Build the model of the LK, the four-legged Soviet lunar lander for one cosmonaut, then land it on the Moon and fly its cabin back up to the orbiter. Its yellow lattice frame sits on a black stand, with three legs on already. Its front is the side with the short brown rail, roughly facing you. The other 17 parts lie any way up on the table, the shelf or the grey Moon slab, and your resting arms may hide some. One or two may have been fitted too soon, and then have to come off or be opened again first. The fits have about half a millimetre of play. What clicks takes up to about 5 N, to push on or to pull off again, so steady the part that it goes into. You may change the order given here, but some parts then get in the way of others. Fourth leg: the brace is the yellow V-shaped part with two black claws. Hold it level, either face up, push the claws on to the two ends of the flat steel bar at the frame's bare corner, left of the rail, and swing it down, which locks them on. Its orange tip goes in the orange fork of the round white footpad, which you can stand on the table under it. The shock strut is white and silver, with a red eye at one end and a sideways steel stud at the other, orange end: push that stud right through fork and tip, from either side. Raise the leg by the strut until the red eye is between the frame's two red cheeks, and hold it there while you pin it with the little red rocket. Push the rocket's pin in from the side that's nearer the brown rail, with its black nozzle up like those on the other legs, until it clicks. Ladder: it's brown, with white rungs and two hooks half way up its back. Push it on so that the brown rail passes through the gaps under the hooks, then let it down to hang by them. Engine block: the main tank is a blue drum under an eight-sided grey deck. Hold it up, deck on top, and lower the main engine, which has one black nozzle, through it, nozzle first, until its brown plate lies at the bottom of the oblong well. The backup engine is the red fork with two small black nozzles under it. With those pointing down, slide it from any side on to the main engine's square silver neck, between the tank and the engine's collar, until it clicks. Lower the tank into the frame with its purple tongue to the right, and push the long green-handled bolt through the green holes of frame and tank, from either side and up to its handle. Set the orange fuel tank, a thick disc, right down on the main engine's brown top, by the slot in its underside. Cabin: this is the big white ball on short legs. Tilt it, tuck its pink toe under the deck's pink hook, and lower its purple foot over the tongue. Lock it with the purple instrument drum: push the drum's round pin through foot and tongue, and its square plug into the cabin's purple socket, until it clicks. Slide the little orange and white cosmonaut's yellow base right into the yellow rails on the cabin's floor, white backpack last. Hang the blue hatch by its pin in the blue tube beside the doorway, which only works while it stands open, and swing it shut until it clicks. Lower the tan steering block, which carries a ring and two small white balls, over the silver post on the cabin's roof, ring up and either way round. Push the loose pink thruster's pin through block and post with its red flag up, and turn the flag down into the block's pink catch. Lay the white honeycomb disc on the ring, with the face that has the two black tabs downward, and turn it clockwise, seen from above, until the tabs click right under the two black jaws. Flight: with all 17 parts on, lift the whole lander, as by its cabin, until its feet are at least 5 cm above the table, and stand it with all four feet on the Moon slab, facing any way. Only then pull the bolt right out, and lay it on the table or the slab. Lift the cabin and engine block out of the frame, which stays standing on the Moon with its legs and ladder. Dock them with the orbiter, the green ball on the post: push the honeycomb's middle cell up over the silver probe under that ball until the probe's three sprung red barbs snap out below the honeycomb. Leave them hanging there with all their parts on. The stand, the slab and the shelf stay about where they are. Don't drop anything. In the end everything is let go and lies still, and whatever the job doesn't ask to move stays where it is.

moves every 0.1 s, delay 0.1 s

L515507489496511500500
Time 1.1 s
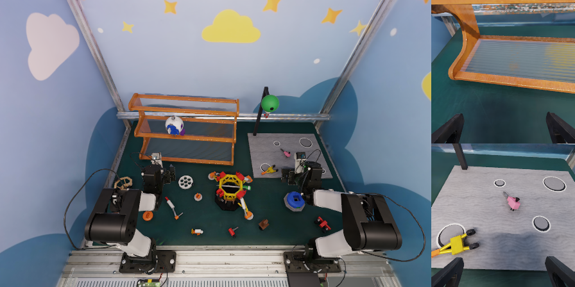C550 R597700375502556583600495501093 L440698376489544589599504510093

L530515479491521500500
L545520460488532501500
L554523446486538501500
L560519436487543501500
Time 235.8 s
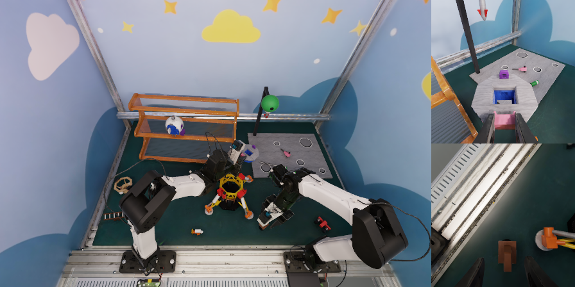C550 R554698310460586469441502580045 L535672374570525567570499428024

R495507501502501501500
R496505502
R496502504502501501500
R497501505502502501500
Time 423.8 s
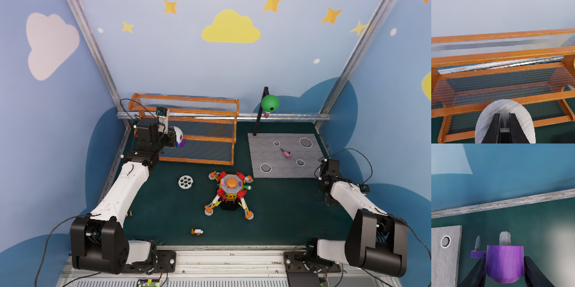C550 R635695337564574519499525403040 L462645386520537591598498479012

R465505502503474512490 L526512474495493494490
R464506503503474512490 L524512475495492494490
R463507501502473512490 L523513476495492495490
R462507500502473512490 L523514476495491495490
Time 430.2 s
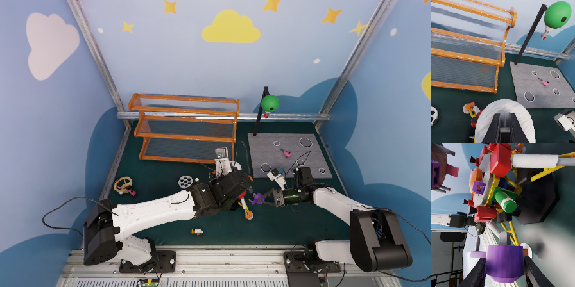C550 R549690331409542507541585534040 L516651348518537591596474492012

R499497496 L499503500
R499497496 L499503500
R499497496 L499503500
R499498496 L499503500
R499499497 L499503500
R500500497 L499502500
hold
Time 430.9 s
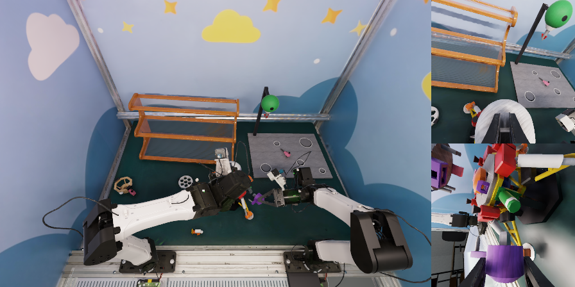C550 R549689330409540507540585534040 L516651348517537591596474492012

hold
R500501498
R500501498
hold
L501503500501500499490
L502506500
L502505500
L503503501502500497490
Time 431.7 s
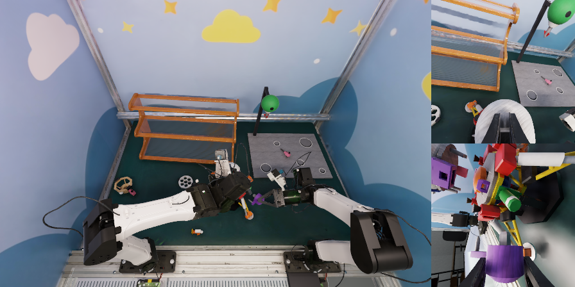C550 R549690330409540506540585534040 L515654348516538591597476493012

L503502500502500497490
L503503500502501497490
L503502500
L504499500502501497490
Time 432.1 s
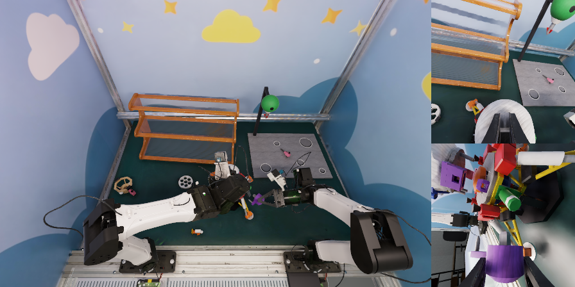C550 R549690330409540506540585534040 L515656348516537592597475493012

L504498500
L503498499
L503498499
L503498499
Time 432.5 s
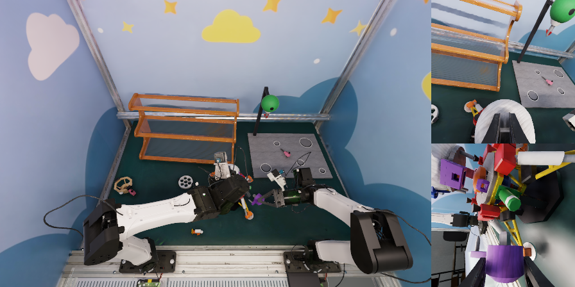C550 R549690330409540506540585534040 L515656348516536592596474493012

L503498499
L503498499
L503497499
L503497499
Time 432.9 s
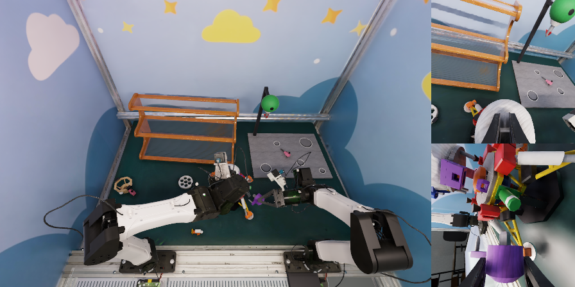C550 R549690330409540506540585534040 L516656348517536592596474493012

L502497499
L502497499
L502497500
L502497500
L502497500
L502497500
L502498500
L502498500
L502498499
L501498499
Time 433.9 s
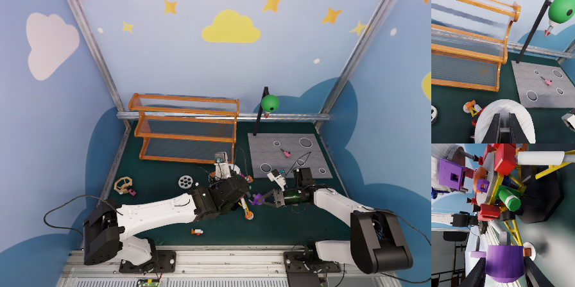C550 R549690330409540506540585534040 L516656348517535592596474492012

L501499499
hold
hold
hold
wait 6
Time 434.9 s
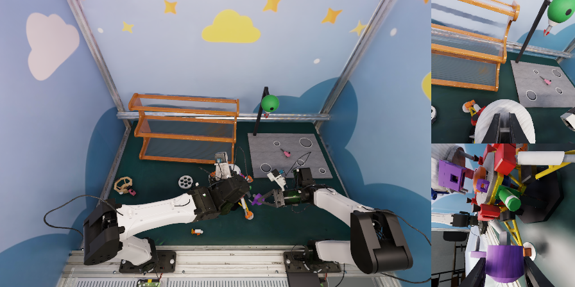C550 R549690330409540506540585533040 L516656348518536592596473492012

L500500500
L501502500
L501504500
L500506500
L500508501
L500509501
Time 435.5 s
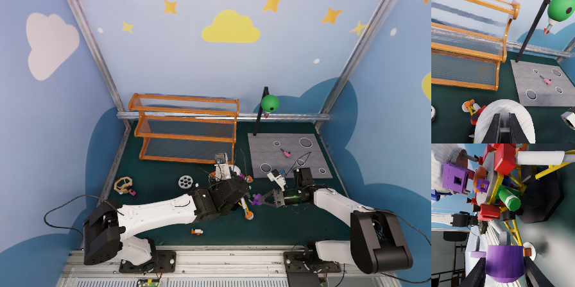C550 R549690330409540506540585533040 L516658348518536592596473491012

L501505501
L501503501
hold
L501502501
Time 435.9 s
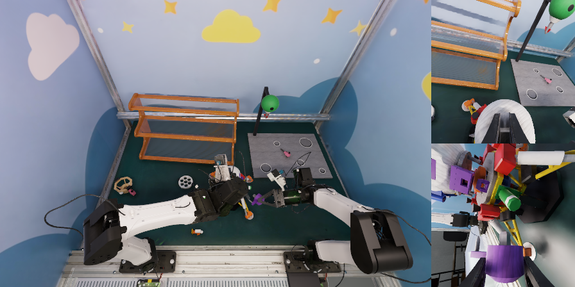C550 R549690330409540506540586533039 L516659348518535592596473491012

L500502501
L500502501
L500502501
L500502501
L500502501
L500502501
L500502501
L500502500
L500502500
L500502500
L500502501
L500502501
L500502501
L500503500
L499503500
L499503500
L499502501
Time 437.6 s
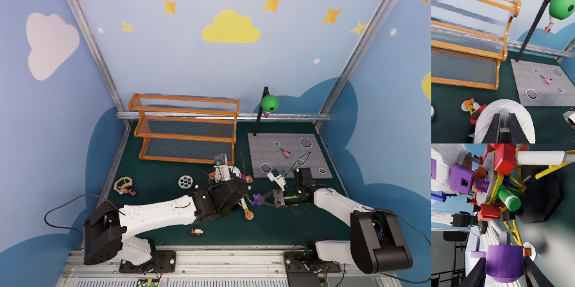C550 R549690330409540506540586533039 L516659348518535592596473491012

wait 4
L499501500500500503490
L497502501500499506490
L497502501500499505490
L497501501500499505490
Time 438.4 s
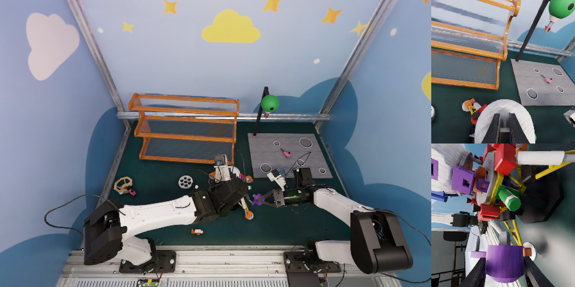C550 R549690330409540506540586533039 L516659348518535592596474491012

L497502501500499505490
L497502501500499504490
L497502501500499504490
L497501501500499504490
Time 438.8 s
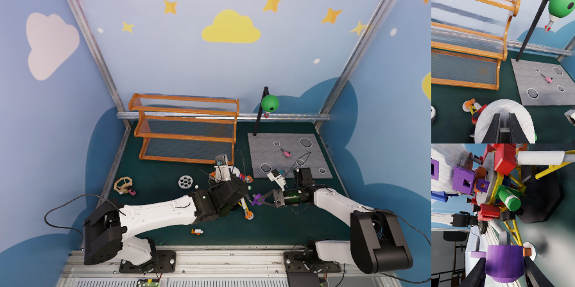C550 R549690330409540506540586533039 L516659348518535592596475490012

L497501501500499503490
L497501501500498503490
L497501501500498503490
L497501501500498503490
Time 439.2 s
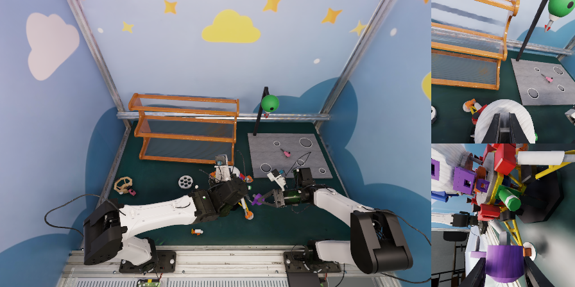C550 R549690330409540506540586533039 L516659348518535592596475490012

L497501501500498503490
L497501501500498503490
L497501501500498503490
L497501501500498503490
L497501500
L497501500
L497501500
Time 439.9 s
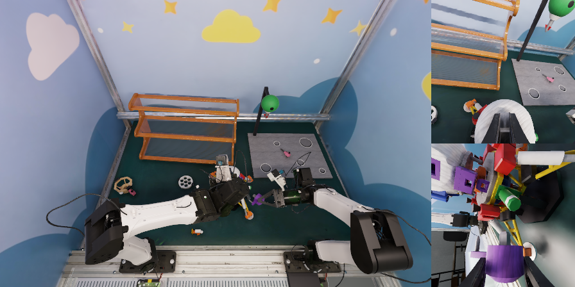C550 R549690330409540506540586533039 L516659348517535592597477491012

L497501500
L497501500
L497503500500499505490
L498504500500499508490
L500504500500499510490
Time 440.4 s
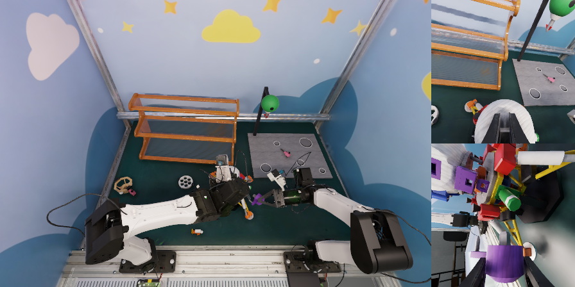C550 R549690330409540506540586533039 L516659348516535592597478491012

L502504499500499511490
L502504499500500512490
L502504499500500512490
L503504499500500511490
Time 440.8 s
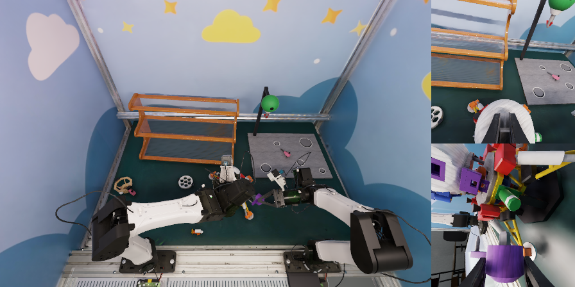C550 R549690330409540506540586533039 L518660348513536592599486492012

L504504499500500511490
L504504499501500510490
L504504499500500509490
L505503499500501507490
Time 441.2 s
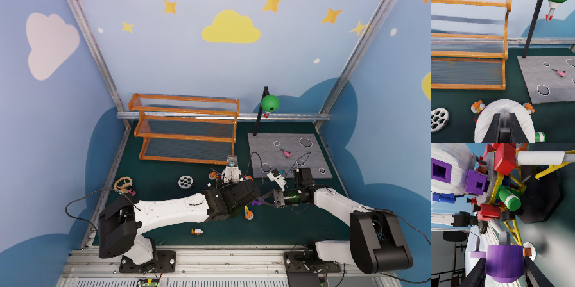C550 R549690330409540506540586533039 L520660347510536593600495492012

L506503499500501506490
L504502499500501504490
L502502500
L501501500
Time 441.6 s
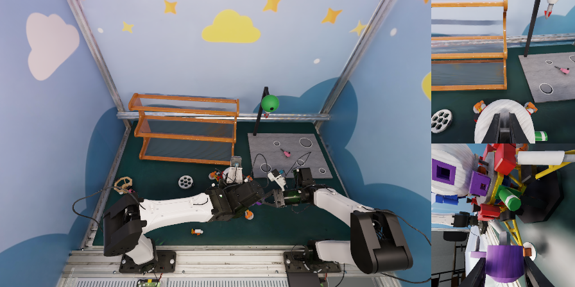C550 R549690330409540506540586533039 L521661347508536593600500491012

L501501499
L502501499
L501501499
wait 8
R501501501507497496490 L501501500500500500519
R503502502514495492490 L501501500500500500519
R503497505524492488490 L499502500499500501516
R503492510532491485490 L497504499499499502500
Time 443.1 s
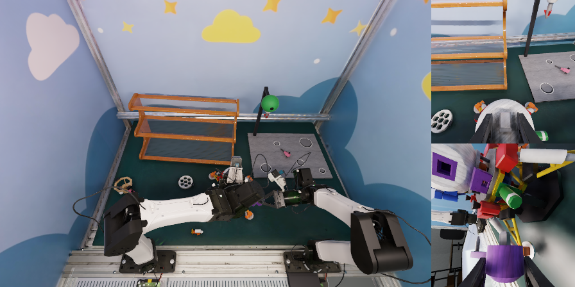C550 R549690329410543506541581541039 L521661347508536593600501491029

R502484514540489483490 L500503494497502503500
R503481517544488482490 L504502489496506504500
R504480518546488481490 L504499488495509504500
R504480520546489480490 L504497488493512504500
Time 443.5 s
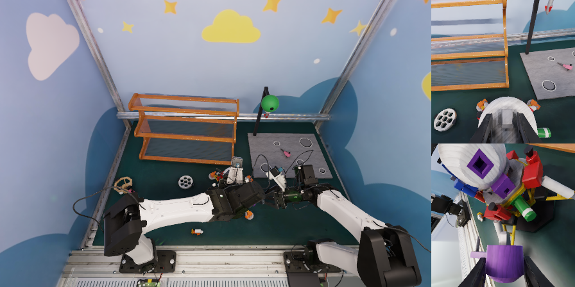C550 R549684332415551514543551574039 L521661346508538592599505489029

R504481520547490480490 L501496489491514505500
R504480521547490479490 L499495491491515505500
R504478524549491479490 L499494493491515504500
R504475527550492479490 L499494496491514504500
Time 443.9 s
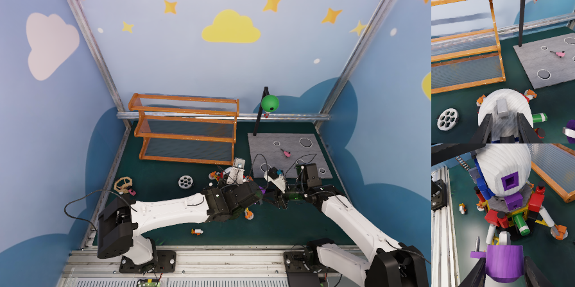C550 R549679334422556527537508592039 L521660343517545588597510476029

R504473528551493479490 L499496497491514504500
R504471528552494480490 L500496496491514504500
R503471527552495480490 L500496495491515504500
R503473526552496480490 L500495494491515503500
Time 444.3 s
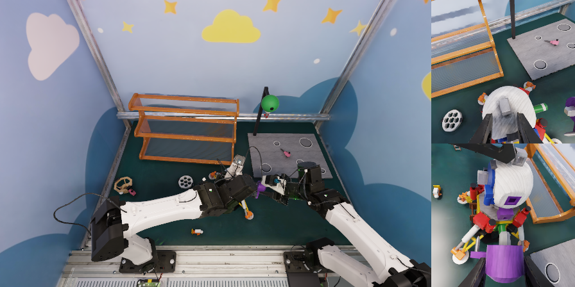C550 R549672338427552544524459588039 L520660344522553581593514465029

R503477524550498481490 L500494494491516504500
R503477524548500483490 L500495493490517504500
R498482522540502487490 L500494493489519505500
R494487520533502491490 L500494492489520505500
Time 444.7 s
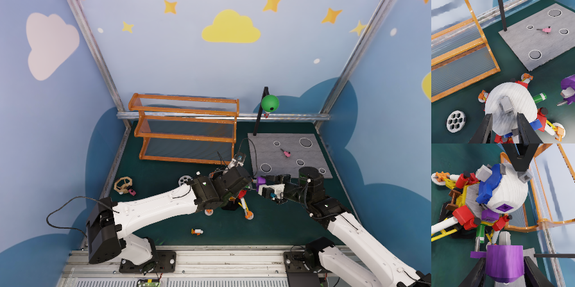C550 R548670341431543559508424564039 L519659344529562573586517452029

R489496516521502494490 L501493491488522504500
R487503513513501496490 L501493489488524504500
R491499512509502498490 L502492488488527503500
R497496512507504500490 L503492487489530502500
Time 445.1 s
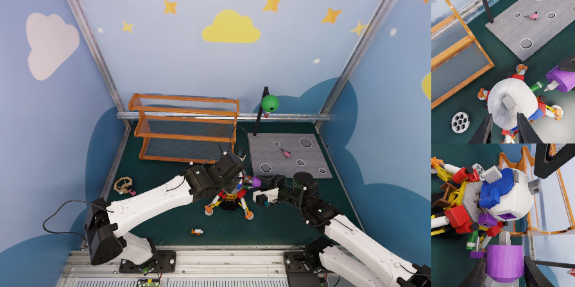C550 R544672342431540560500416555039 L518658344536571560575516436029

R501492511506505501490 L504490487490534499500
R501488510506505502490 L506489487491537497500
R501489509506504501490 L507485487494541491500
R501489508505504501490 L509482487496543487500
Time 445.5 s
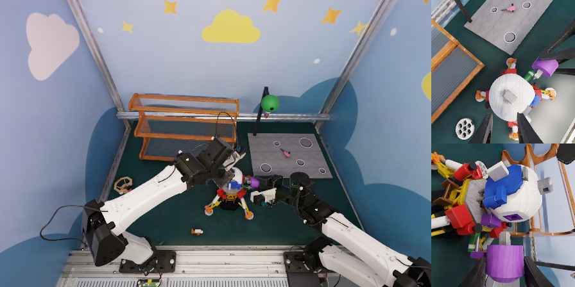C550 R544673343432540561499416554039 L516655344550576542554511417029

R501489508505504501490 L506485486498545482510
R501489508505504502490 L504485484500546478510
R501490508505504502490 L500490487501544476511
R501489508505504502490 L497497488501541475506
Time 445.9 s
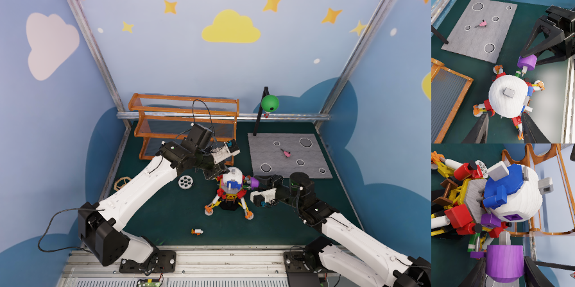C550 R544674343432540561499416554039 L513651346571567521523505403041

R501489508505504502490 L501506498500533478508
R501490508505504502490 L504510506498525480505
R501490508505504502490 L513510498497519485500
R501489508505504502490 L518508490497515488500
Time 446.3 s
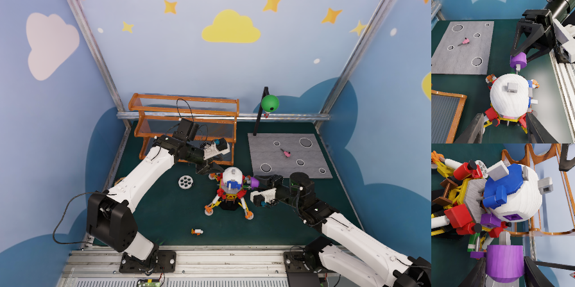C550 R544673343432540562499416554039 L511657350582558502502501400048

R501490508505504502490 L516499486499511490500
R501490508505504502490 L512497487499508491500
R501490508505503502490 L508497490498506493500
R501490508505503502490 L506498491497505494500
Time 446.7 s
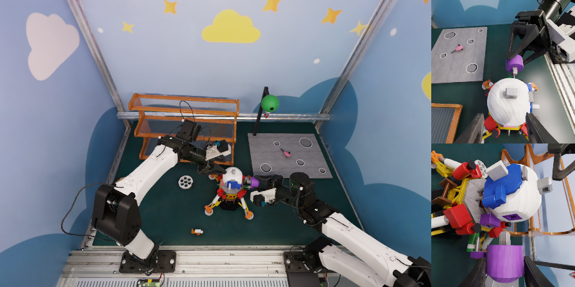C550 R544673343432540562499416554039 L514657349584554498496502400048

R501490507504503502490 L505498491497504494500
R501490507504503502490 L505498492497504494500
R501491507504503502490 L505498492497504495500
R501490507504503502490 L505498491497504495500
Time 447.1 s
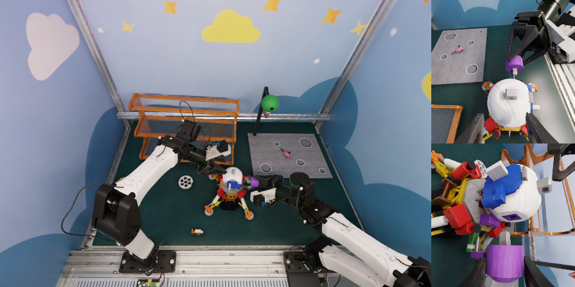C550 R544673343432540562499416554039 L514657349584554498496503400048

R501490507504503502490 L505498491497504495500
R501490507504503502490 L505498491497504495500
R501491507504503502490 L504498491497504495500
R501490507504503502490 L504498492497504495500
R501491507504503502490 L504498492497503496500
R501492507504503501490 L503499493497503496500
